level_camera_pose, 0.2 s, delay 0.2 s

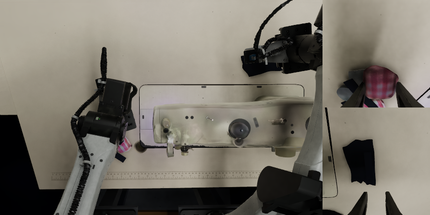R 308 646 111, -1 98 17, -18 -17 97, 27. L -115 725 -74, -9 100 -2, 95 9 29, 44. Camera 741, 2 100 -6, 100 -2 0
R577662278499598517482483597027 L471681231491600498595509529044

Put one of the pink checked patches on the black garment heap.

R560661274498598518492482598026 L460669235496600499596504528041
